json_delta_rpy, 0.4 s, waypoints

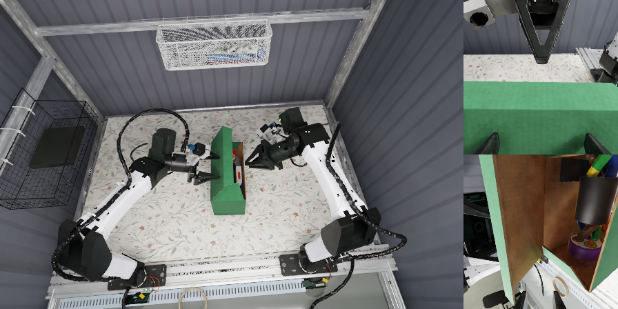R 278 -112 276, 2 80 -60, -1 -60 -80, 21. L 283 -3 259, -4 -95 -30, -100 5 0, 70. Camera -87 -37 962, 51 -2 -86, -7 -100 -1

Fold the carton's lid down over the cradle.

{"right": {"position": {"x": -7.8, "y": -1.3, "z": 10.6}, "rotation": {"roll": 1.5, "pitch": 1.1, "yaw": -1.3}, "grip": 0.23}, "left": {"position": {"x": -4.2, "y": -15.2, "z": -18.4}, "rotation": {"roll": 1.6, "pitch": -1.2, "yaw": -0.7}}}
